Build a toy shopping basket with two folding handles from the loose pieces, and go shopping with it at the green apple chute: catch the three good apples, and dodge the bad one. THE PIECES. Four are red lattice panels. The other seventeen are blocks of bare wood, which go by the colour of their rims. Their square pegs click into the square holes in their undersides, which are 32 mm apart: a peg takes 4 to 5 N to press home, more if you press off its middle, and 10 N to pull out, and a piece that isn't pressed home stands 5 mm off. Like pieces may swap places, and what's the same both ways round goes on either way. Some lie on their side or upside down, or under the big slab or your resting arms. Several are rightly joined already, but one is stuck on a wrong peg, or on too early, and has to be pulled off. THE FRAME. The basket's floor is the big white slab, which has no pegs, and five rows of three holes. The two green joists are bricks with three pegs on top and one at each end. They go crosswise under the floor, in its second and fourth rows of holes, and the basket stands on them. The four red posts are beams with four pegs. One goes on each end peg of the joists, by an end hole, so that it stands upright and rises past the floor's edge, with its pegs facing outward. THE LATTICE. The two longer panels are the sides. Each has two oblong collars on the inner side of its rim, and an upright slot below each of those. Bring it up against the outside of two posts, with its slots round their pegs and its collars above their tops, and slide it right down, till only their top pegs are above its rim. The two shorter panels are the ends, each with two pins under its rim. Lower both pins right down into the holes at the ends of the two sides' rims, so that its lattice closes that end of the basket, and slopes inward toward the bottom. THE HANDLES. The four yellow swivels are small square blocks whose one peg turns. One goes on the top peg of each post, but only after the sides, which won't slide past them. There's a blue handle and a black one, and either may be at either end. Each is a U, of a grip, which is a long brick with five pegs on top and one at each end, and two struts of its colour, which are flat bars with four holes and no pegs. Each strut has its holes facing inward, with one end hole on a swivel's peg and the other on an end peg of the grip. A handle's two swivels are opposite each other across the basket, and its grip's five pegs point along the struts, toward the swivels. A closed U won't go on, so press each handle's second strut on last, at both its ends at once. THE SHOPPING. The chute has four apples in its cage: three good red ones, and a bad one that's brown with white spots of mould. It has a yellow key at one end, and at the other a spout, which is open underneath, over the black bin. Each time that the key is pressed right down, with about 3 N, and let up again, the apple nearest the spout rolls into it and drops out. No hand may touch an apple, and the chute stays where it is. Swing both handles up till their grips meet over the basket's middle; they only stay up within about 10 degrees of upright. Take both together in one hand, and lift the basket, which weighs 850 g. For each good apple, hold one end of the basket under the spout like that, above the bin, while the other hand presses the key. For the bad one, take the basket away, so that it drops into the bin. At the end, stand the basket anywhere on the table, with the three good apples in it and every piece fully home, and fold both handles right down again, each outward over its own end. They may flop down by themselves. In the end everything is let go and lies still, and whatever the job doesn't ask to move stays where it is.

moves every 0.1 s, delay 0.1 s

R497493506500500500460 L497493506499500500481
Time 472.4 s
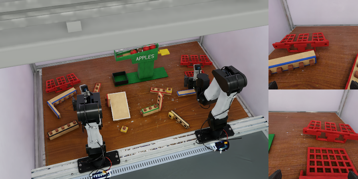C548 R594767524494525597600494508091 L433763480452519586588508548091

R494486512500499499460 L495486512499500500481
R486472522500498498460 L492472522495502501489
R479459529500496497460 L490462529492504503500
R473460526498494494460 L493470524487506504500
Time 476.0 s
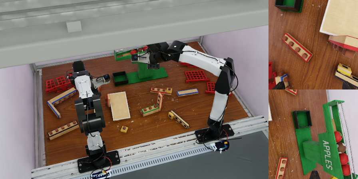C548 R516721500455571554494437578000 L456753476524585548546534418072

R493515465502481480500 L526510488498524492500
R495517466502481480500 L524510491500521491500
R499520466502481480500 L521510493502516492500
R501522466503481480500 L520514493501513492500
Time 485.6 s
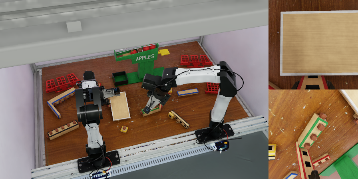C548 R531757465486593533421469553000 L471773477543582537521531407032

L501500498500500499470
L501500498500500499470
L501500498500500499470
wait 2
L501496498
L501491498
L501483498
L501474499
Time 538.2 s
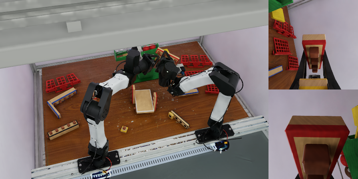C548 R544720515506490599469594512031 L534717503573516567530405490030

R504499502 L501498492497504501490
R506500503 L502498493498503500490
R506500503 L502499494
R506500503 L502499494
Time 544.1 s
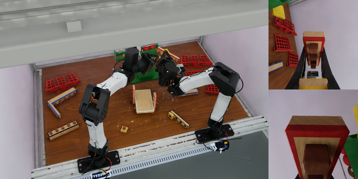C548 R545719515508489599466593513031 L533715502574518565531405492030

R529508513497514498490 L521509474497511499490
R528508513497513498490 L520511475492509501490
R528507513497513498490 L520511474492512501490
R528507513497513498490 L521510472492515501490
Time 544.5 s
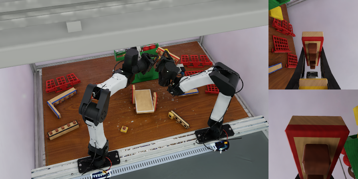C548 R545719515508490599466593513031 L533715502574516565530405490030

R528507513497513497490 L521510472493515500490
R528507512497513497490 L521510472493515500490
R528507512497513497490 L521510472493515500490
R528507513497513497490 L521510472493515500490
R528507513497513497490 L521510472493515500490
R528507513497513497490 L521510472493515500490
R528507513497513497490 L521510472493515500490
R528507512497513497490 L521510472493515500490
R533508514497516497490 L524511466492518500490
R538509516496518498490 L527511461491520500490
R539509516496519498490 L527511460491520500490
R538509516496518498490 L526513459488521501490
R538509516496518497490 L526515458485521502490
R538509516496518497490 L527511458489524500490
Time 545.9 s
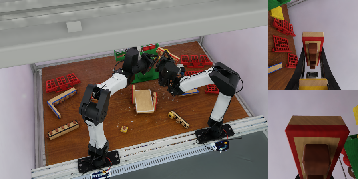C548 R545719515508490599465593513031 L533715502574517565530405490030

R538509516496518497490 L527508458494526498490
R538509516496518497490 L528507461497522497490
R539509516496518497490 L528508463499519497490
R539509516496519497490 L527511463495516499490
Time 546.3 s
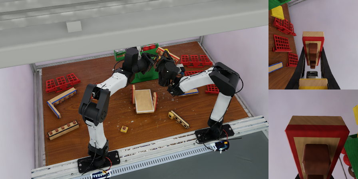C548 R545719515508490599465593513031 L533715501574517565530405490030

R538509516496518497490 L526514464490514501490
R538509516496518497490 L526513463489517501490
R538509516496518497490 L526511461490520501490
R538509516496518497490 L527510461491521500490
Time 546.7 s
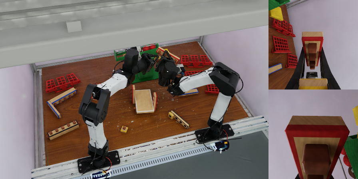C548 R545719515509490599465593513031 L533715501574516566530405489030

R537509516496518497490 L527510461491521500490
R538509516496518497490 L527510461491520500490
R537509516496518497490 L527510461491520500490
R537508516496518497490 L527510461491521500490
R538508516496518497490 L527510461491520500490
R538509516496518497490 L527510461491521500490
R538509516496518497490 L527510461491521500490
R530507513497514497490 L522508469493516500490
R524505510498511498490 L517507475494513500490
R520504508498509498490 L514506480495510500490
R520504508498509498490 L514507480495510500490
R517503507499508499490 L512506483496508500490
R514503506499506499490 L510505487496507500490
R512502505499505499490 L508505489497506500490
R510502504500504499490 L507504491498504500490
R507501503500503499490 L505504494498503500490
R505501502500502500490 L504503496499502500490
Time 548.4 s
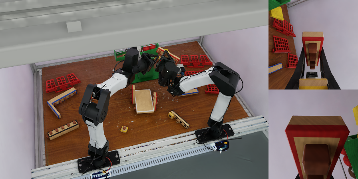C548 R545719515509490599465593513031 L533715501574516566530405490030

R503501502500501500490 L503503498499501500490
R503501502 L503503498
R504501502 L503503498
R504501502 L503503498
R504501502 L503503498
R504501502 L503503498
R504501502 L503503498
R504501502 L503503498
R504501502 L502503498
R504501502 L503503498
R504501502 L503503498
R504501502 L494499499
R504501502 L486496500499500500490
R504501502 L472496503499498501490
R506501502 L461496505500495502490
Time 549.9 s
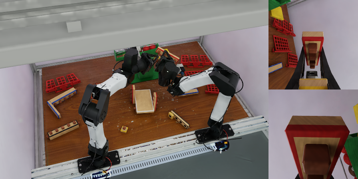C548 R544718515507489599465593513031 L532714501574516565530405490030

R508502502500504500490 L465499505500494503490
R505502501 L465511510500489505490
R499502498 L465525513499485508490
R497504498 L465530515498483509490
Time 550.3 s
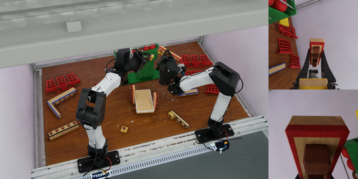C548 R547718516511489599463592515031 L523713501572518566531405492030

R497504498499499497490 L459530518498479510490
R497504498499499497490 L454526519500476511490
R496505498499499497490 L457522517501478511490
R496505498499499497490 L454523516500477512490
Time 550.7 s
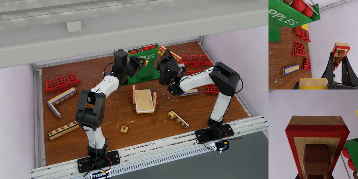C548 R547718516512489599463591515031 L515722502563528573540408501030

R496505498499499497490 L452525516500476513490
R496505498499499497490 L455523514500478512490
R496505498499499497490 L453525512500477513490
R496504498499499497490 L450526511499476515490
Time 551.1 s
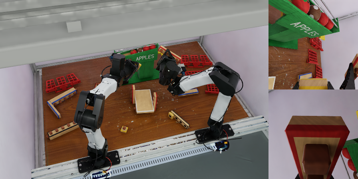C548 R547718516512489599463592515031 L506729503549536579548413510030

R497504498499499497490 L454522510500478514490
R498503499 L450523508499477515490
R498503499 L447524505499477516490
R498503499 L451521504499479514490
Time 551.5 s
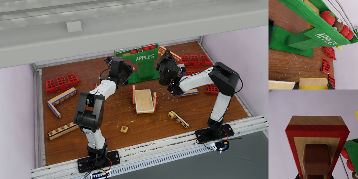C548 R547718516512489599464592515031 L497737504534543584555419520030

R499503499 L449522502499478515490
R498503499 L448522501498478517490
R498503499 L452519500499480516490
R499503499 L448519498498479517490
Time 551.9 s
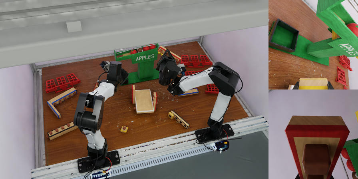C548 R547718516512489599464592515031 L487744502518550585561427530030

R498503499 L445520495498478518490
R498503499 L450517495498480517490
R498503499 L448518493497480518490
R499503499 L446518491497479519490
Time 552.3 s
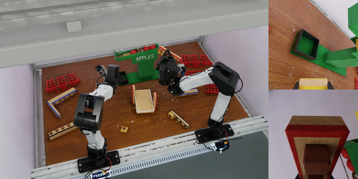C548 R547718516512489599464592515031 L478750500501554584565436541030

R498503499 L450516491497481518490
R498503499 L448516488496480519490
R499503499 L446515487496480520490
R499503499 L450514487496481518490
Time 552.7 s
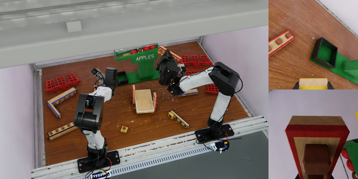C548 R547718516512489599464592515031 L468755498485557581568446551030

R499502499 L447516484495481519490
R499503499 L446515482495481520490
R499503499 L450514483495482519490
R499503499 L449513482495482520490
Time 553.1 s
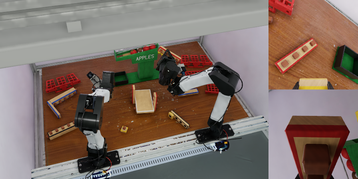C548 R547718516512489599464592515031 L457760493469559574568459561030

R499503499 L448512482495482521490
R499503499 L451513482495482519490
R499502499 L449514480493482519490
R499502499 L448514479493482519490
